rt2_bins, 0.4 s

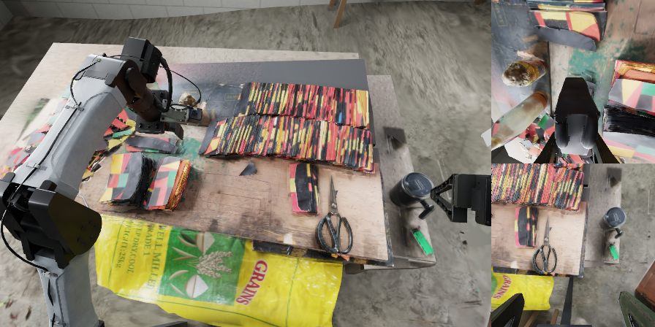R 280 -350 314, 47 2 -88, 1 -100 -2, 92. L 507 237 177, 34 -2 -94, -94 1 -34, 32. Camera 100 0 700, 49 3 -87, 6 -100 0

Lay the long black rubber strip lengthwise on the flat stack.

0 128 128 128 128 128 128 0 133 133 102 126 128 127 178
